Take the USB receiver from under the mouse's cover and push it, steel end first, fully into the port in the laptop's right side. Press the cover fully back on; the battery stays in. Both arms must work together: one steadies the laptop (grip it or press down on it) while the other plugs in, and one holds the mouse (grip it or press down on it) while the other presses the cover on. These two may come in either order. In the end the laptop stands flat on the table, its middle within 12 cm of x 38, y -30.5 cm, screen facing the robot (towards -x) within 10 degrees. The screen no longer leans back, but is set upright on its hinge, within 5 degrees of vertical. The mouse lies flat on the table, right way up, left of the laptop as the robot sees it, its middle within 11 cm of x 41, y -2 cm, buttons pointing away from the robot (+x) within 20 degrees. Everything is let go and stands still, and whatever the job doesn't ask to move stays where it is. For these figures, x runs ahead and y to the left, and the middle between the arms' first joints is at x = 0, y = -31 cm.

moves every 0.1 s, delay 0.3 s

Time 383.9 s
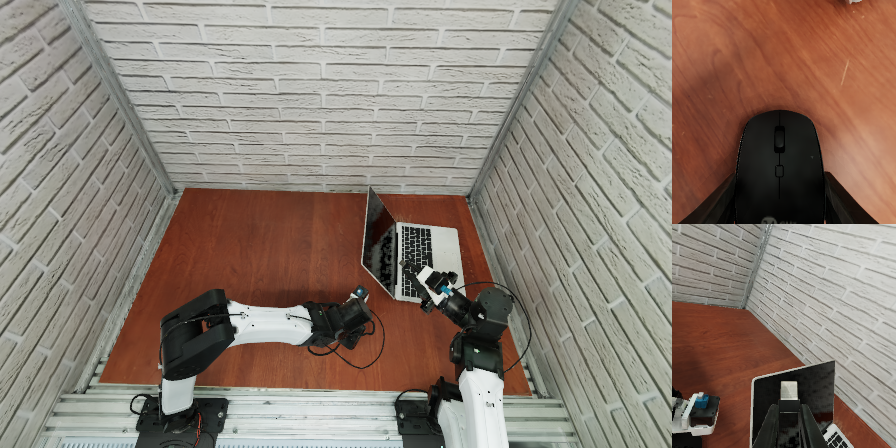C550 R544649347431500572566458562013 L516711339532585542581499441058

hold
hold
hold
hold
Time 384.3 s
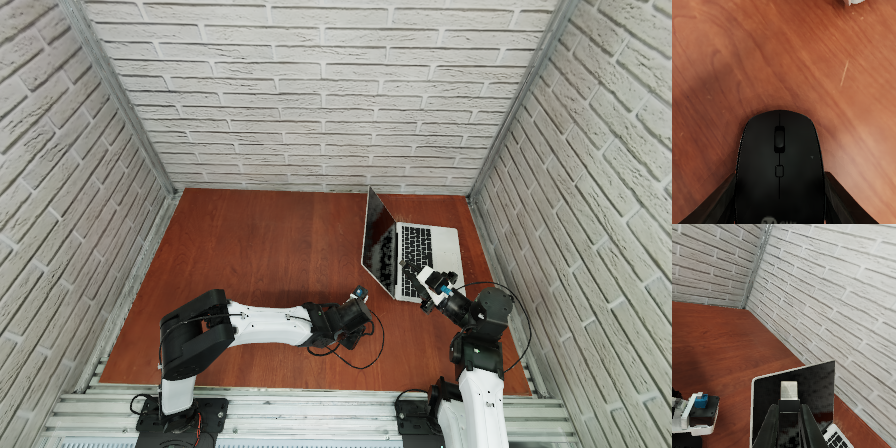C550 R544649347431500572566458562013 L516711339532584543581499441058

hold
L499502500
L499502500
L499503500
L499504500
L499504500
L499503500
L499503500
L499503500
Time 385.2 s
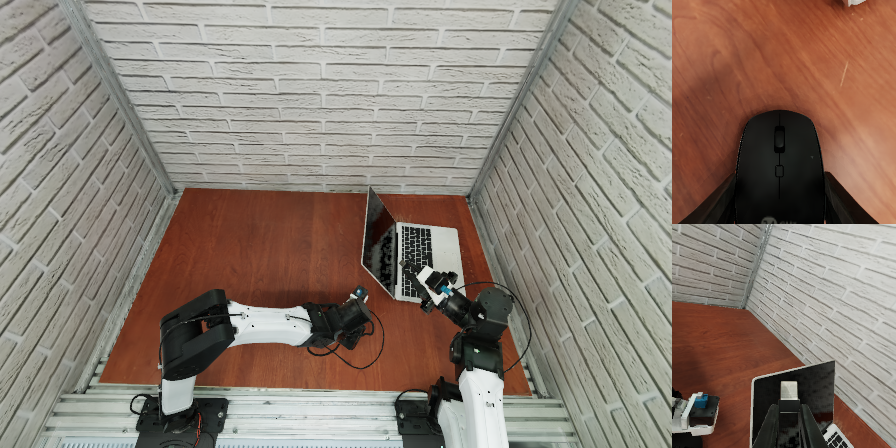C550 R544649347431500572566458562013 L516711339533584543581498441058

L499503500
L499503500
L499503500
L499503500
L499503500
L499503500
L499503500
L499503500
L499503500
R490502497495499503500 L499493500
R481504495490498506500 L499483500
R474507494485498510500 L495474499499497496500
R475507496483500511500 L492465499499494490500
R478508498482502512500 L488456498498489478500
